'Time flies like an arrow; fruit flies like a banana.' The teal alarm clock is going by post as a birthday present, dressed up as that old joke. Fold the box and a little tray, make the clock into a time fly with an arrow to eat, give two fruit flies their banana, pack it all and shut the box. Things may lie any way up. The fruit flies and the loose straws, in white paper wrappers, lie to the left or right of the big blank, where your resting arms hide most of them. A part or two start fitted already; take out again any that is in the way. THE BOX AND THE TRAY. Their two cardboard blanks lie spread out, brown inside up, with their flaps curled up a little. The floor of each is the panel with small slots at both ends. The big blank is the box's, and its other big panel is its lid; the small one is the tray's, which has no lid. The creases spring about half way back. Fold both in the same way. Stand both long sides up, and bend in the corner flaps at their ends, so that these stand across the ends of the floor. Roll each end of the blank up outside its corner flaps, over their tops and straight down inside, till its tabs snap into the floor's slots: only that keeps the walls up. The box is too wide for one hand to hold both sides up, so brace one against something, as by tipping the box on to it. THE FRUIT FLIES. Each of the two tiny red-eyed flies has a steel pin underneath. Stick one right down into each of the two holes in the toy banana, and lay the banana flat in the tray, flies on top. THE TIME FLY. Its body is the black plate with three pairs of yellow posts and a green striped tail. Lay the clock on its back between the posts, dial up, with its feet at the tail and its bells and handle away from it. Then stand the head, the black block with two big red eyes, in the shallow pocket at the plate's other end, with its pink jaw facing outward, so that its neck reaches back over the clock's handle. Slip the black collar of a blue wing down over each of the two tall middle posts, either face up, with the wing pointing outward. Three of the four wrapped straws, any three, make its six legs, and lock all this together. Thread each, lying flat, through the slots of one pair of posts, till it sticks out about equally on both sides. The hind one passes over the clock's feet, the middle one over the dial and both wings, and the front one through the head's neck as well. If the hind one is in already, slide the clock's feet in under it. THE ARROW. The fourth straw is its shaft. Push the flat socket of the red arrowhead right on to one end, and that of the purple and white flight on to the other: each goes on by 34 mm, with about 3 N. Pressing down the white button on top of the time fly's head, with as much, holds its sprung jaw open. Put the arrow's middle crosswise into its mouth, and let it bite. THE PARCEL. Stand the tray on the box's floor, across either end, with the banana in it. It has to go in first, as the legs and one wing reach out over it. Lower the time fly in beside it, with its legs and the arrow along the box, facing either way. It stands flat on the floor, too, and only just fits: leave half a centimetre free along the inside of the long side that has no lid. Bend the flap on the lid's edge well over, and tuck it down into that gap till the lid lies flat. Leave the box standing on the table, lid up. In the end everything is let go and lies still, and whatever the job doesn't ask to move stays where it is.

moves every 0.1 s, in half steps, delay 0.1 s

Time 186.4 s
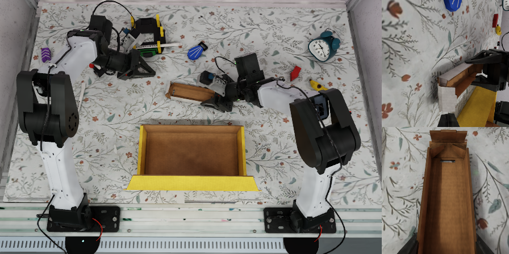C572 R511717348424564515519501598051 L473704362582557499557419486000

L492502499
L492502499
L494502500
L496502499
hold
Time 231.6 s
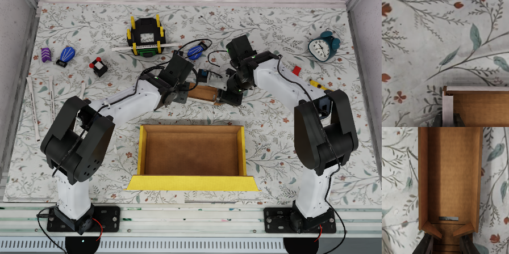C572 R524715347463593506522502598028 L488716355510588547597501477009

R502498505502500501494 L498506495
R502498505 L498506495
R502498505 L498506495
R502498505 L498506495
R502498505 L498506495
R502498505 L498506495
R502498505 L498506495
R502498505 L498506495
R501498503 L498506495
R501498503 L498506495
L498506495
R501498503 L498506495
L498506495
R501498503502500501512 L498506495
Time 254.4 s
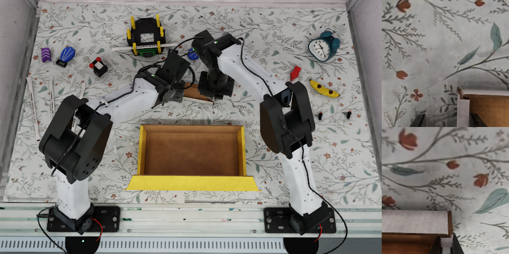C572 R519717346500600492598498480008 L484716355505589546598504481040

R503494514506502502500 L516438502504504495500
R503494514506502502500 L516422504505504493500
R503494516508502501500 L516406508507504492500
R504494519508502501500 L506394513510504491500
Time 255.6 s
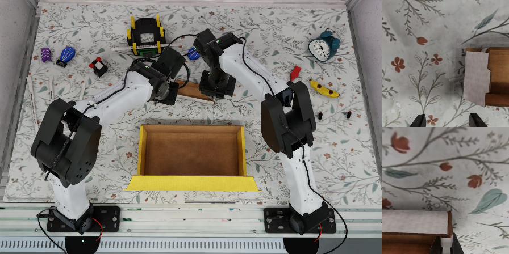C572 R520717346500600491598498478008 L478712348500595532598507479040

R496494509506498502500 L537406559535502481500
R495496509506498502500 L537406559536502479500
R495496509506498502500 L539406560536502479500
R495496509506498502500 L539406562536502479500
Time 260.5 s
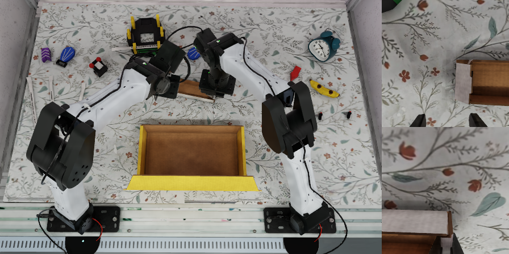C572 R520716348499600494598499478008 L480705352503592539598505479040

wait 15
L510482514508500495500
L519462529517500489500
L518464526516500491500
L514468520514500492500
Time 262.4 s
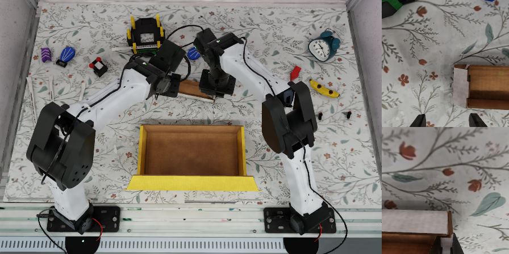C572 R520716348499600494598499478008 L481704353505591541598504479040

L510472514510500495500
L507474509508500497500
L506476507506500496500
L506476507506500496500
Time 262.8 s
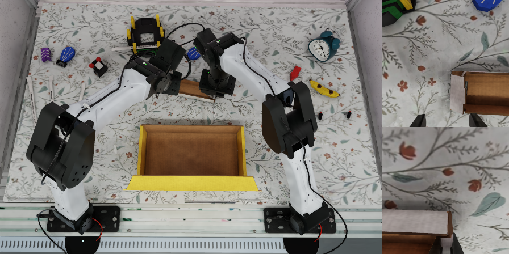C572 R520716348499600494598499478008 L482703355506590543598503479040

L504476506506500496500
L506476507506500496500
L506476507506500496500
L506476507506500496500
L504476506506500496500
L504476506506500496500
L504478506506500496500
L505484504
L505486504
L503488503
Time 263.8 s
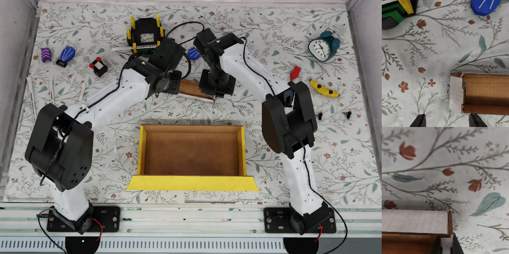C572 R520716348499600494598499478008 L482702355507589545598503479040

L503488503
L503488503
L503488503
L503488503
L503488503
L503488503
L504490501
L502494501
hold
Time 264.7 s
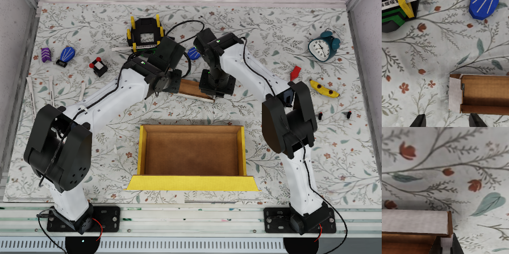C572 R520716348499600494598499478008 L483700355508588546598502480040

hold
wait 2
L500502500500500500494
L500500500500500500494
L498494499500500500488
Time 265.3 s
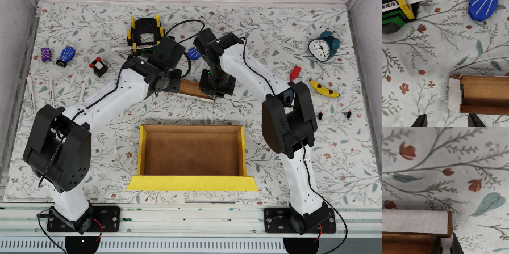C572 R520716348499600494598499478008 L483700356508588546598502480036

L494486500500500500488
L489476502500500500488
L482470502500500500490
L474462501497500501493
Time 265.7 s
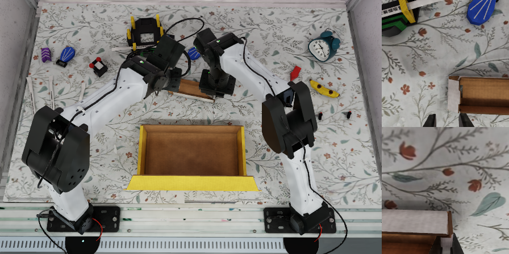C572 R520716348499600494598499478008 L483698356509588547598501480021

L467458498495502502500
L467462498490504498500
L465468495486506492500
L473496492478510479500
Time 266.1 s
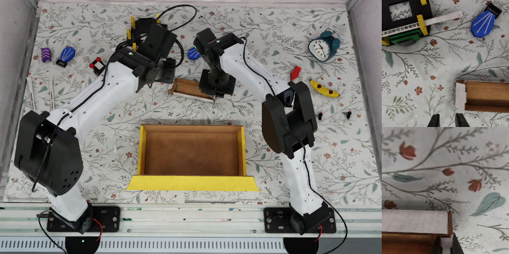C572 R520716348499600494598499478008 L479690358509586550598500481015

L483520489472514468500
L493536489468516460495
L502546488466518455495
L509554486465520452500
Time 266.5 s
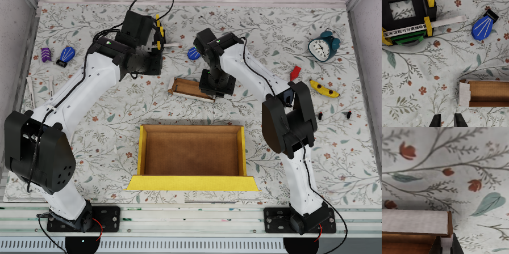C572 R520716348499600494598499478008 L474687361521587544597486481012

L513564488463520452500
L515570489462522449500
L514568490464522448500
L515558493467520447500
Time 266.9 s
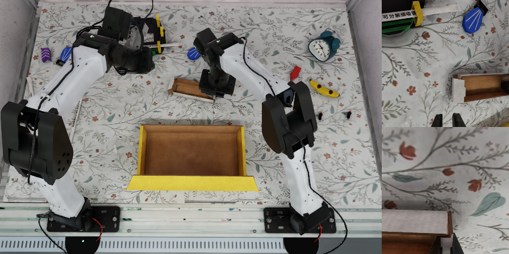C572 R520716348499600494598499478008 L472693362545585529589460480009

L517548496469520446500
L519532494478516457500
L519528490479516460500
L516528487478516462500
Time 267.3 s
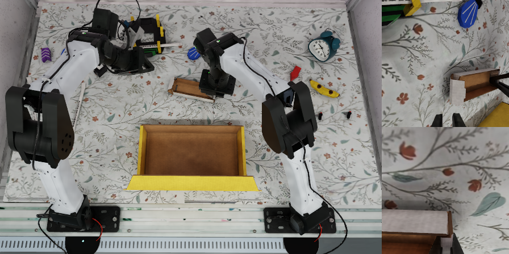C572 R520716348499600494598499478008 L471698363563576517578440482009

L512532490476514461500
L508534486477510470500
L507534481476510472495
L509528482477512470495
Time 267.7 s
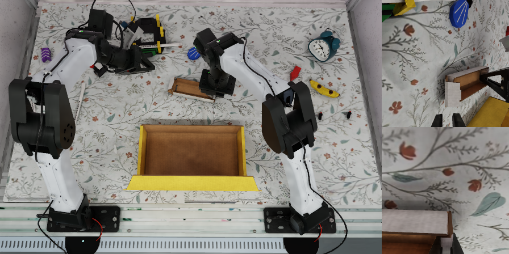C572 R520716348499600494598499478008 L472700364573568511568429483007

L508532486476512467500
L502536484473510469500
L504532478478508474500
L507524477482506480500
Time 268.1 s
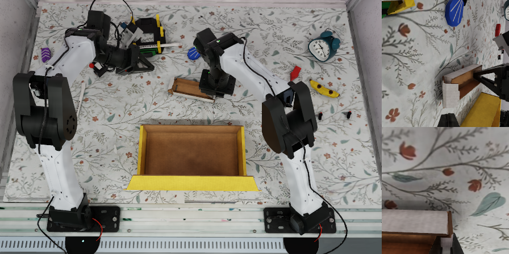C572 R520716348499600494598499478008 L471702365580560506560422484000

L509516478484506485500
L508518479485504488500
L508520479485504490500
L505522481485504490500
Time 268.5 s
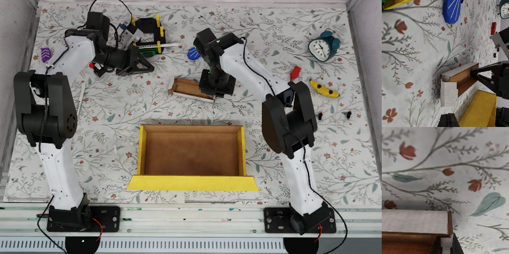C572 R520716348499600494598499478008 L472702365582558504558420485000

L505522481486504491500
L505522481486504491500
L506522483486504491500
L506522483486504491500
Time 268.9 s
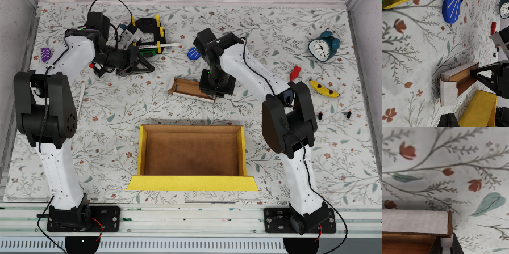C572 R520716348499600494598499478008 L472702365582557504557420484000

L505522482486502491500
L505522482485502490500
L505522482485502490500
L505522482485502490500
L505522482485502490500
L505522482486502491500
L504522484486502492500
L501518485489502496500
L501514487493502497500
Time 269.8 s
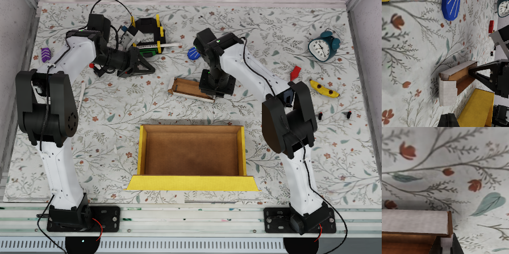C572 R520716348499600494598499478008 L472703364583555502555418487000

L502510490494502498500
L501510492494502498500
L501510492494502498500
L501510492494502498500
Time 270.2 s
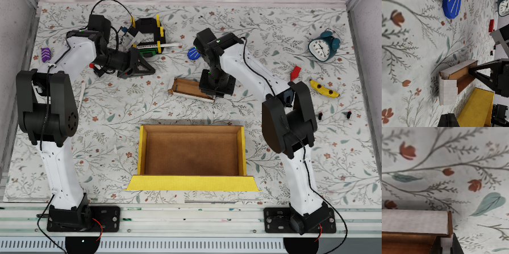C572 R520716348499600494598499478008 L472703363583555501555417487000

L500510494
L500510494
L500510494
L500510496
L500510496
L500510496
L501508496
L501508496
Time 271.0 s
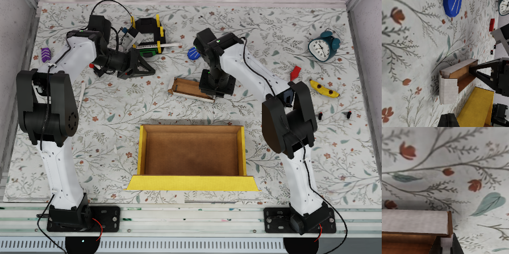C572 R520716348499600494598499478008 L472704363583555501555417488000

L500508496
L500506496
L500504496
L500504496
L500520494499504497500
L501534492499508497500
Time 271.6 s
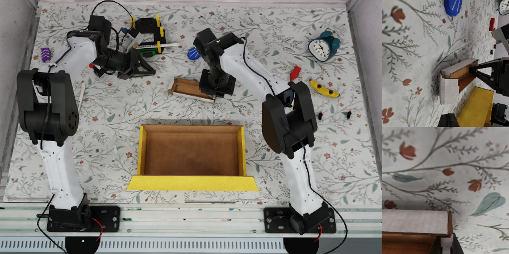C572 R520716348499600494598499478008 L473704363584555500554417488000

L506540489498508499500
L511540489497508501500
L510524491
L512518490
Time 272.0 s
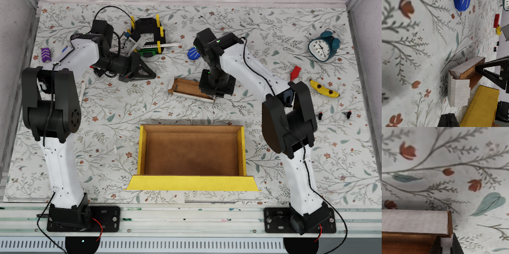C572 R520716348499600494598499478008 L473709362584555497554417487000

L514520490
L517522489501502503500
L519526484
L520528482496502505500
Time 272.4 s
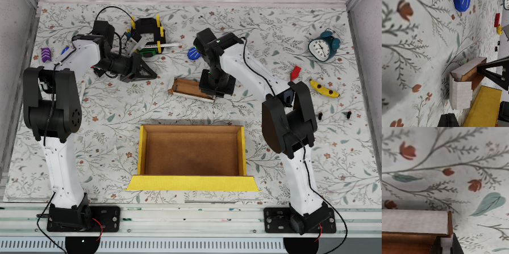C572 R520716348499600494598499478008 L474710362584555498554417485000

L518524486498500506500
L512518490498500506500
L508516490498498506500
L502510494498498506500
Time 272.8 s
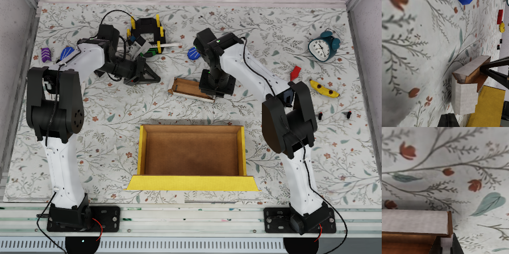C572 R520716348499600494598499478008 L476712361584555497554417485000

L503510493498498506500
L503508493498500506500
L503508493498500506500
L501508492498500506500
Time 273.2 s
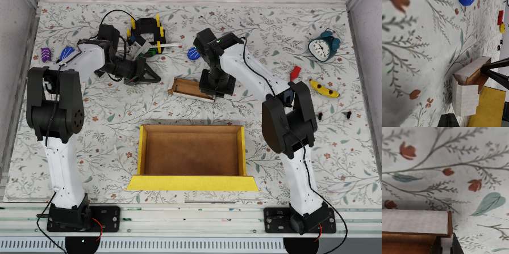C572 R520716348499600494598499478008 L476712361584555497554417485000

L503508493498500506500
L503508493
L503508493
L503508493
L503508493
L503506493
L501504492
L500502496
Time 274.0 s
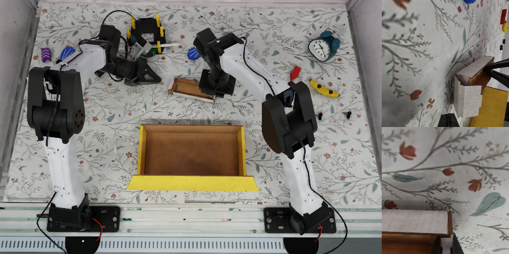C572 R520716348499600494598499478008 L476713361583556497555418485000

hold
hold
hold
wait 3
L500496500
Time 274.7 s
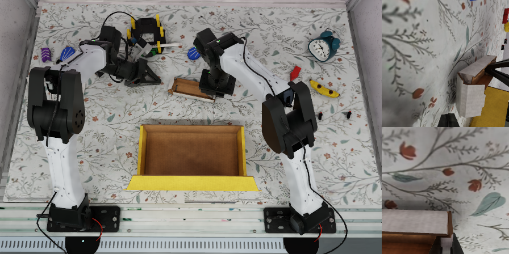C572 R520716348499600494598499478008 L476714360582557496556418486000

L500494500
L500494500
L499494502
L501492503
L510492502
L518492498
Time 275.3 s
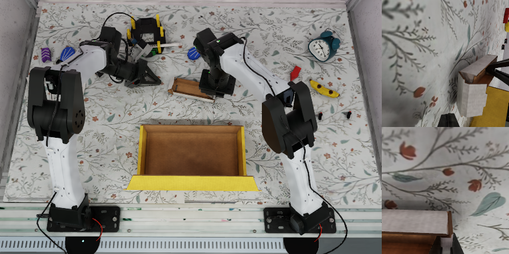C572 R520716348499600494598499478008 L476714360582557496556418487000

L518492498
L520486499503500499506
L516478504504500500506
L516476504504498500505
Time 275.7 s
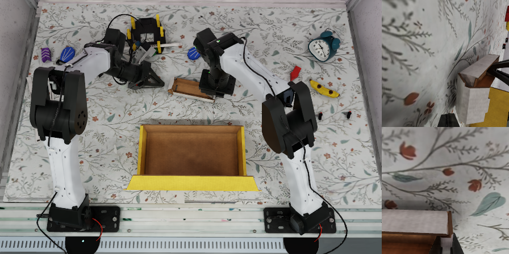C572 R520716348499600494598499478008 L479716358582557495556418488001

L518472503506498500505
L521470501507500503505
L516472504507500503505
L511478506506500500500
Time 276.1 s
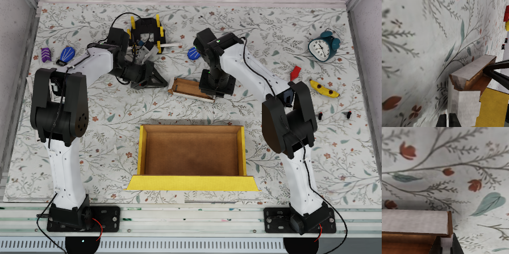C572 R520716348499600494598499478008 L481714358582558495557419488002

L503482508
L499484508
L499484508
L499486508
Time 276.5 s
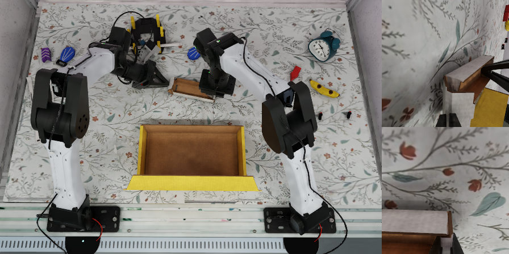C572 R520716348499600494598499478008 L483713357581558495557419487003

L500484506
L499484508
L499484508
L499484508
L499484508
L499484508
L499486508
L500486506
L500490506
L500494504
L500494504
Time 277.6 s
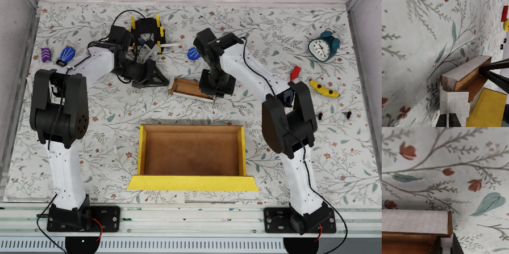C572 R520716348499600494598499478008 L483712358581558496557419486003

L500494504
L500494504
L500494504
L500494504
L500494504
L500494504
L500494504
L500494504
L500494504
L500494504
L500494504
L501496503
L501496503
L501498503
hold
L506500500501500503508
L511500500501500503508
L513500499501498503511
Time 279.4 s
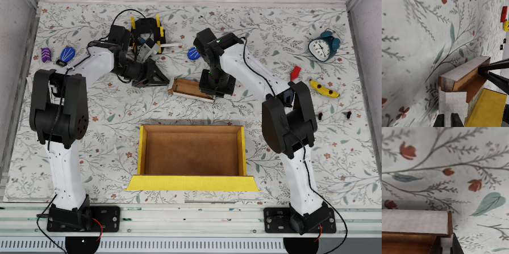C572 R520716348499600494598499478008 L483711358581558496557419485008

L519502496500500504508
L519508494502498507512
L518514492501498509508
L516516491501496509500
